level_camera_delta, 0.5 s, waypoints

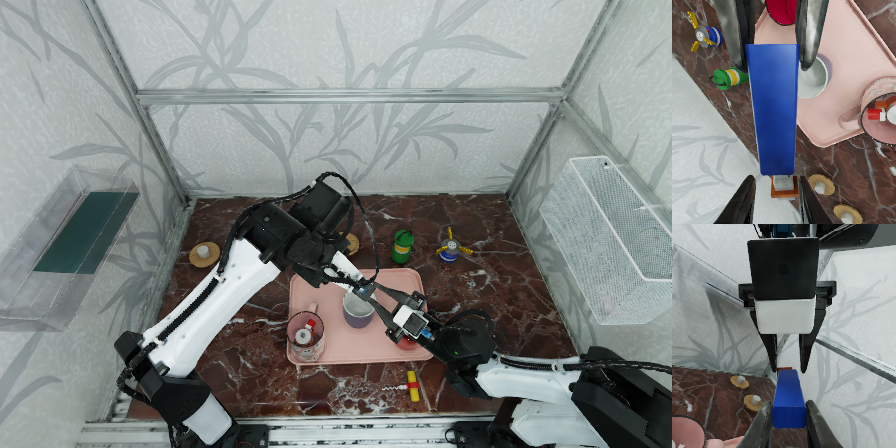R 71 606 332, -81 -32 50, 59 -45 66, 22. L -3 588 386, 32 87 36, -59 48 -65, 31. Camera 889, 0 77 64, 100 0 0

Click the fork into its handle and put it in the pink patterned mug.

R500500500500500500478 L481510516486498491501
